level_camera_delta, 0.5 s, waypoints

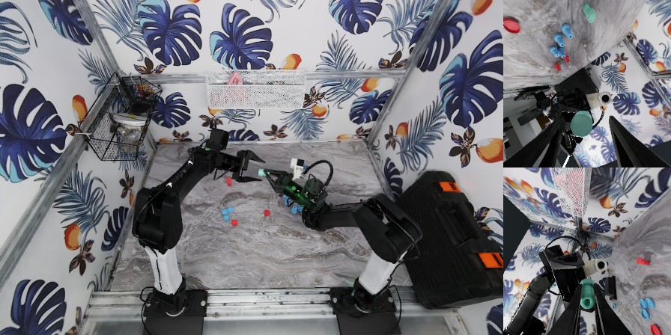R 45 654 506, -78 -11 62, 6 97 24, 17. L 18 647 513, 90 43 5, 21 -52 83, 65. Camera 881, -1 77 63, 100 2 0

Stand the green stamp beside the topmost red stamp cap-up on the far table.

R500494499503500501493 L500505500497500500501
